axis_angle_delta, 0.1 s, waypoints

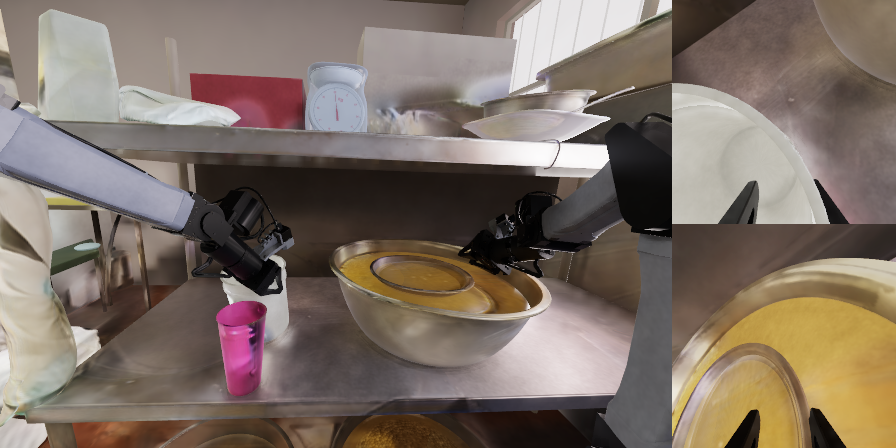R 472 -398 187, 87 22 -43, -8 -81 -58, 36. L 389 107 142, 59 -37 -72, -63 -77 -12, 36. Camera -140 -6 391, 98 -5 -19, -5 -100 3

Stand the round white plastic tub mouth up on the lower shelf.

right position: 0.0 0.0 0.1; rotation: 0.34 -0.55 0.77 0.4; gripper: 3.6
left position: 0.5 -2.7 2.7; rotation: -0.81 -0.50 -0.32 6.9; gripper: 3.6
